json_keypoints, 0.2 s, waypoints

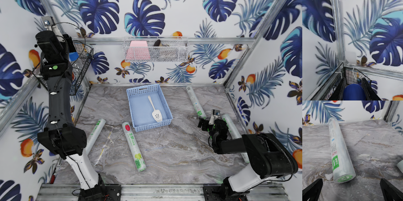R 396 -309 62, 91 -11 -40, -13 -99 -4, 94. L 560 464 518, 95 31 9, 31 -95 -2, 28. Camera -56 61 808, 63 0 -78, 0 -100 0
{"right": {"points": [287.2, -295.9, 110.2, 404.0, -252.0, 64.4, 388.8, -365.2, 59.8]}, "left": {"points": [446.5, 426.3, 506.9, 567.6, 441.0, 517.0, 552.6, 486.4, 518.1]}}

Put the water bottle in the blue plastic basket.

{"right": {"points": [287.2, -295.9, 110.3, 404.0, -252.0, 64.5, 388.9, -365.3, 59.9]}, "left": {"points": [429.2, 409.0, 531.5, 545.6, 431.1, 553.2, 540.2, 450.3, 553.3]}}
